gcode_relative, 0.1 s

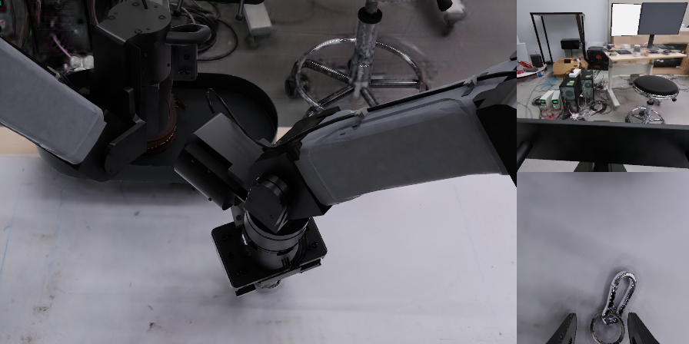R 245 -26 20, 33 5 -94, 42 -90 10, 46. L 478 114 180, 100 6 -6, 6 -100 -1, 10. Camera -250 -15 699, 68 0 -73, 5 -100 4

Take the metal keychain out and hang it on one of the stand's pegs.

T1 G91 G1 X-0.9 Y-0.7 Z-0.7 A0.0 B0.3 C-0.1 S45.2
T2 G91 G1 X0.0 Y0.0 Z0.0 A0.0 B0.0 C0.0 S0.0
